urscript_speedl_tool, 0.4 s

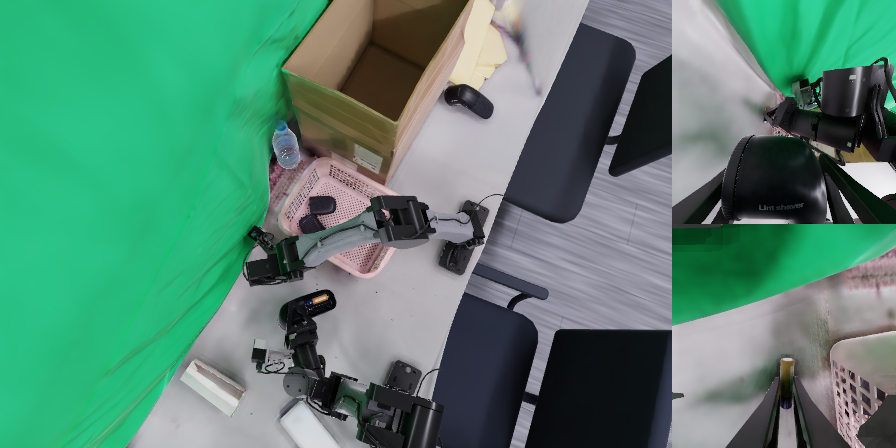R -132 1183 259, -19 91 38, 62 -19 76, 14. L -103 1096 96, -32 21 92, 15 -95 27, 76. Camera 1200, 0 96 27, 100 0 0

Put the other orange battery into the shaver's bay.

speedl(in_tool([0.008, 0.006, -0.097, 0.04, 0.01, -0.03]), a=5) # right
rq_move(255) # right
speedl(in_tool([0.000, 0.000, 0.000, 0.00, 0.00, 0.00]), a=5) # left
rq_move(158) # left
